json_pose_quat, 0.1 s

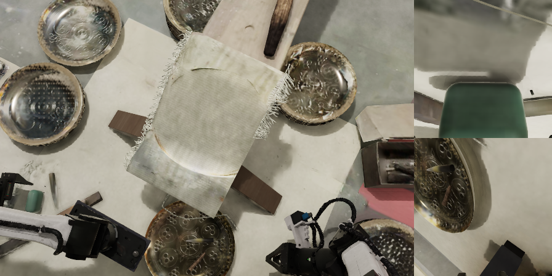R 141 -193 135, -34 51 -79, 17 -79 -59, 22. L -46 472 58, 17 -43 -89, 92 38 -1, 89. Camera 155 2 1039, 20 10 -98, 47 -88 0
{"right": {"position": [0.141, -0.193, 0.135], "rotation": [0.293, -0.937, -0.134, 0.139], "gripper": 0.022}, "left": {"position": [-0.046, 0.472, 0.058], "rotation": [0.196, 0.538, 0.808, -0.136], "gripper": 0.089}}

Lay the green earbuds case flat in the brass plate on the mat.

{"right": {"rotation": [0.293, -0.936, -0.135, 0.139]}, "left": {"position": [-0.045, 0.467, 0.043], "rotation": [0.186, 0.547, 0.806, -0.128], "gripper": 0.090}}
